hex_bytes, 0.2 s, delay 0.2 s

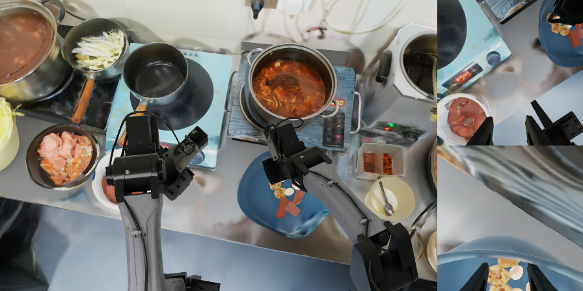R 165 961 261, -9 97 24, 93 -1 37, 46. L -86 765 196, 26 93 26, 71 -1 -70, 37. Camera 1018, 0 95 32, 100 0 0

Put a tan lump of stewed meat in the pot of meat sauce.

7F87FF8448058008118E48008008007FB7FB7FE966
